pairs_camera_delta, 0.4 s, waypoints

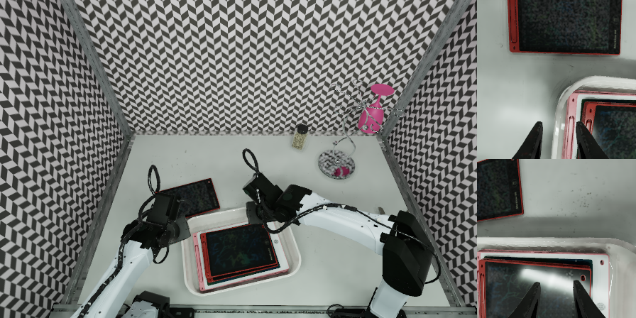R 52 173 849, -27 26 93, 96 -5 29, 33. L -187 218 816, 2 22 97, 94 -34 6, 31. Camera 882, 0 -63 -77

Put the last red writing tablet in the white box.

R: position x=-52 y=-47 z=+29 rotation rx=+4.1 ry=-3.6 rz=+3.8 grip=+6 | L: position x=-42 y=-48 z=+27 rotation rx=+6.2 ry=+2.2 rz=+0.6 grip=+5
